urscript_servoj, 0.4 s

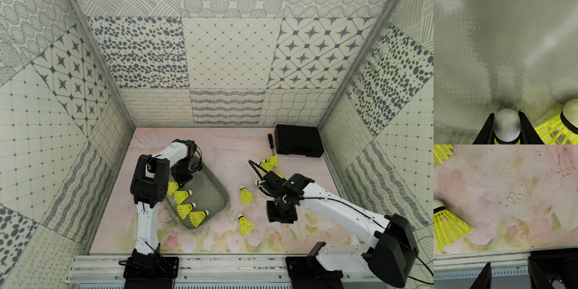R joints 41 75 56 -72 -3 46, 144 -170 112, -8 2 -100, -9 -100 -1, 41. L joints -15 123 90 -70 -10 36, 346 242 22, -18 22 -96, -79 -61 1, 25. Camera -106 62 878, 63 0 -77, 0 -100 0
servoj([0.7071, 1.3138, 0.9777, -1.2644, -0.0608, 0.7960]) # right
rq_move(142) # right
servoj([-0.2649, 2.1435, 1.5784, -1.2178, -0.1739, 0.6280]) # left
rq_move(184) # left

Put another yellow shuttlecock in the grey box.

rq_move(141) # right
servoj([-0.2576, 2.1446, 1.5696, -1.2142, -0.1793, 0.6250]) # left
rq_move(198) # left
